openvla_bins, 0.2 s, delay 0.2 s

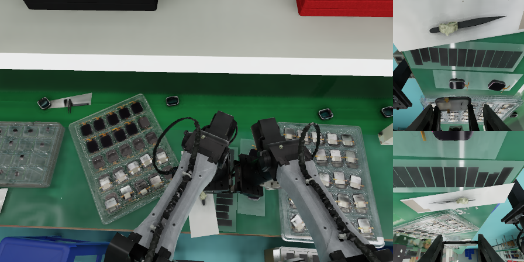R 97 143 729, -46 40 79, -3 88 -47, 42. L 69 131 720, 26 43 86, 3 -90 43, 58. Camera 836, -2 -44 -90

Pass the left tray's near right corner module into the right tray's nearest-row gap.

172 137 127 128 128 128 103 113 124 122 140 133 158 178
